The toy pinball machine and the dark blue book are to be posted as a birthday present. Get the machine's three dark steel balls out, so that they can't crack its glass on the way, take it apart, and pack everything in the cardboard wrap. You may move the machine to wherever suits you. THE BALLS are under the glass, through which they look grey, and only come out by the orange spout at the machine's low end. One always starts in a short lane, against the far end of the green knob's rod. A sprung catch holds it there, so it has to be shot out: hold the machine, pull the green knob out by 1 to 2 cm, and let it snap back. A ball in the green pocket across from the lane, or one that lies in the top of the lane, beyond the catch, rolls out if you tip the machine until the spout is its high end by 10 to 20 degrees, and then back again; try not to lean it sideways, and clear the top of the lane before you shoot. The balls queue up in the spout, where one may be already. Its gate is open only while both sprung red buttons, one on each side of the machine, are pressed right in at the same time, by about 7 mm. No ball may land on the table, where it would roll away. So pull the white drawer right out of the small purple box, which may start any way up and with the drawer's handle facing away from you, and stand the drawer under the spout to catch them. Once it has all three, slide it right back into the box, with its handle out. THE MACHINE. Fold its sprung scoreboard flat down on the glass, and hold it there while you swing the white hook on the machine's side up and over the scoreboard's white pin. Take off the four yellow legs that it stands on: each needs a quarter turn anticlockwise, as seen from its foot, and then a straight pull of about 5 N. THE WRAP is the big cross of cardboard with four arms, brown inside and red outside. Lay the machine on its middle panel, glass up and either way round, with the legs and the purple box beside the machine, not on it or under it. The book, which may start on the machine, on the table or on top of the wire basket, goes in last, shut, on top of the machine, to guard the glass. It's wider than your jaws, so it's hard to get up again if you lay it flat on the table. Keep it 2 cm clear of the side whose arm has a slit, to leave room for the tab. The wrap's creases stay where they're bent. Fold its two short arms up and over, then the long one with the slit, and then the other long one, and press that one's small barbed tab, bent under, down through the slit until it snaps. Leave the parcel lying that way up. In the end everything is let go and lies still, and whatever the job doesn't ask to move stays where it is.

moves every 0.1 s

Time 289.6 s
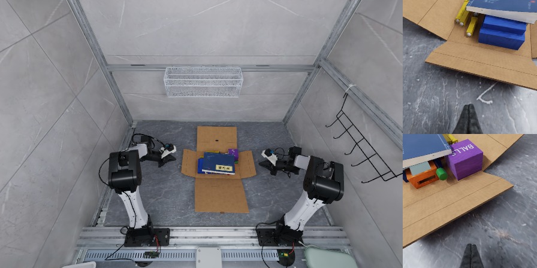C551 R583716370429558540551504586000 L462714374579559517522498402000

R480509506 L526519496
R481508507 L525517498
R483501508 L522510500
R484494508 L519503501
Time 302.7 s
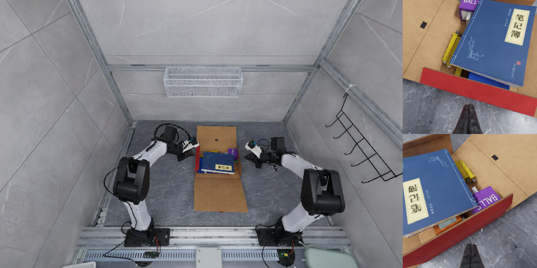C551 R560701373431561539551503586000 L488700374570570516523500403000

R503505501 L500499498497502498500
R503504501 L500499497498502498500
R503504501 L500499498498501498500
R503504501 L500499498498501498500
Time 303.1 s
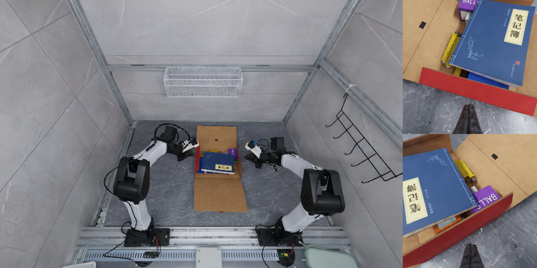C551 R560702373432562539551503586000 L488700374570570516522499403000

R503503501 L500499498498501498500
R503503501 L500499498498501498500
R502503501 L500499498498501498500
R502503501 L500499498498501498500
R503503501
R503503501
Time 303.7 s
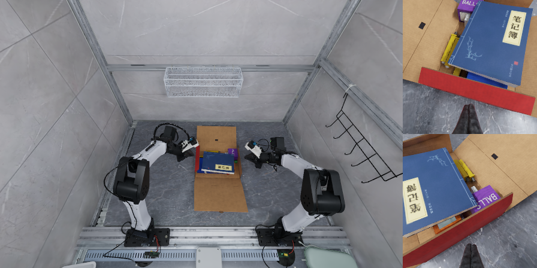C551 R560702373432562539551503586000 L488700374571569515522498402000

R503503501
R503503501
R503503501
R502503501
